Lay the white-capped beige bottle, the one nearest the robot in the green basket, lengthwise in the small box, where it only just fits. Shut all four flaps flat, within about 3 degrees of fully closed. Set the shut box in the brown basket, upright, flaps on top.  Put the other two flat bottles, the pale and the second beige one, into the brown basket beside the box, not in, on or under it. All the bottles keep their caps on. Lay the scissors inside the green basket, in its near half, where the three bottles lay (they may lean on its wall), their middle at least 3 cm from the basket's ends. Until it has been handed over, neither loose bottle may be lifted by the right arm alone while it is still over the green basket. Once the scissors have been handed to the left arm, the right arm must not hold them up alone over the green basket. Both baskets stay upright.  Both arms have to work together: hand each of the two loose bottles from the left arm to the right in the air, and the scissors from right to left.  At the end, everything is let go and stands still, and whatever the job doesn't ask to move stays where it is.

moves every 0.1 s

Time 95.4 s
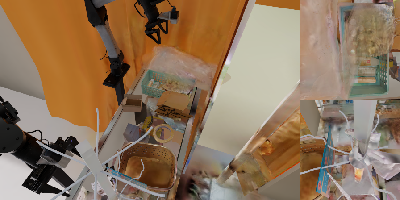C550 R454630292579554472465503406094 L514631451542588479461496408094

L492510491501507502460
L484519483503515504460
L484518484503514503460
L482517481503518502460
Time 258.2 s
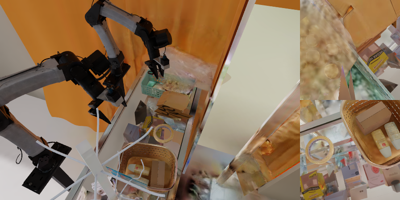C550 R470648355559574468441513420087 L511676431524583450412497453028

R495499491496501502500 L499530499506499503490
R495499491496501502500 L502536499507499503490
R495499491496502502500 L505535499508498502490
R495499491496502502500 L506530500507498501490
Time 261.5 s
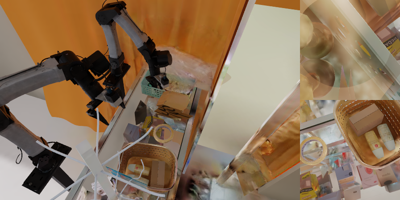C550 R469648353557574465440508420087 L511702431519589458412497453028

L500501501
L500501502
L500501502
L500501502
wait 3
L500501501501500500514
L499501501501500501512
L499501501501500501511
hold
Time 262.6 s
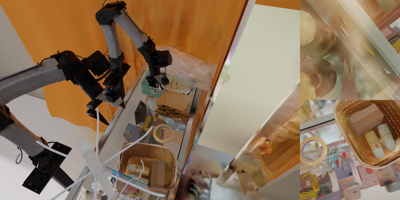C550 R469648353557574465440508420087 L511702431520589459412498452040

hold
hold
L499483500
L499466502
L500447504
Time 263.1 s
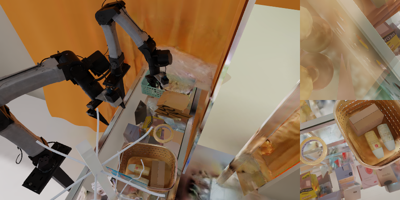C550 R469648353557574465440508420087 L510699432517590460412496452040

L500436506
L492436517
L483441526501501503500
L474444535502502505500
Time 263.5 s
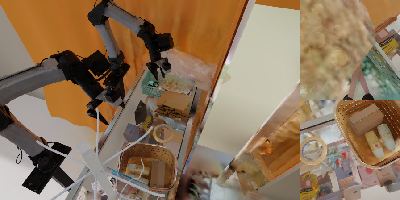C550 R469648353557574465440508420087 L512679437522589461414500450040

L469445539503503505500
L472462527501504505500
L476480512500505504500
L482494500499505504500
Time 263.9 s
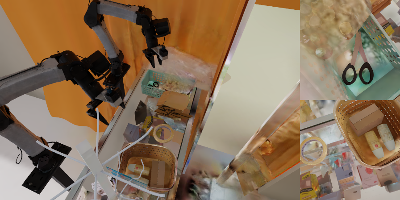C550 R469648353557574465440508420087 L507669446520591464414499449040

L489496497498504502500
L494494496498503501500
L496493496497503500500
L497493496497502499500
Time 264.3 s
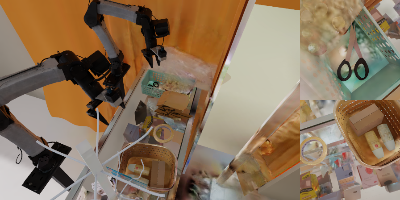C550 R469648353557574465440508420087 L505669447517592464413497451040

L499493495497502499500
L499493495497502498500
L499493495497502498500
L499493496497502498500
L499493496497502498500
L499493496497502498500
L499493495497502498500
L499493495497502498500
L499493496497501498500
